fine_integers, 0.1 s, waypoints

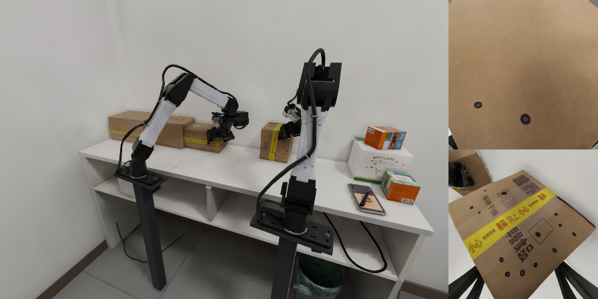R 443 -189 128, 41 58 -70, 82 -57 1, 92. L 387 160 56, 30 52 -80, 82 -57 -6, 92. Camera -501 -345 451, 81 42 -40, 46 -89 0
44276,-18897,12822,-23178,-12146,-9701,9180,38720,15991,5611,-23952,-12193,-7553,9166

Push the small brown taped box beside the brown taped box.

43681,-13948,12076,-23378,-11981,-9418,9180,36531,13702,8431,-23933,-12586,-7962,9180
